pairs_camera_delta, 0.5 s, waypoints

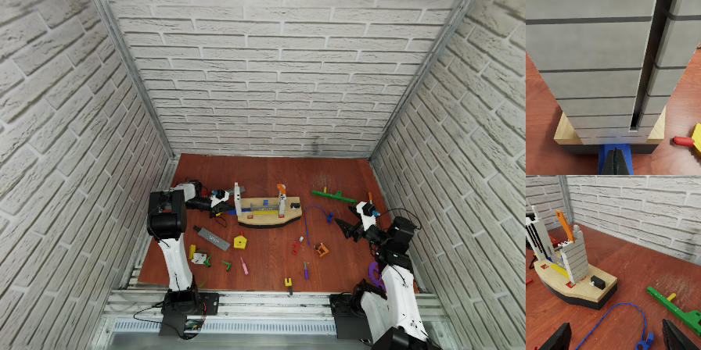R 305 148 784, -62 -47 63, 77 -50 39, 76. L -142 149 949, 92 21 32, 3 79 -61, 0. Camera 915, 2 -62 -79

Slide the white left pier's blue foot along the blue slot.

R: position x=+0 y=+0 z=+0 rotation rx=+0.1 ry=+0.0 rz=+0.0 grip=-1 | L: position x=+27 y=+0 z=+2 rotation rx=-0.1 ry=+1.5 rz=-1.2
